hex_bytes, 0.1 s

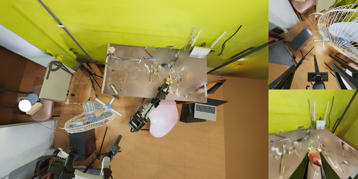R 302 1040 234, 55 19 81, 83 -13 -54, 27. L -485 946 -316, -36 90 26, 58 0 81, 93. Camera 1254, 0 98 17, 100 0 0

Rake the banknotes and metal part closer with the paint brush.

800800800800800800BF7800800800800800800000
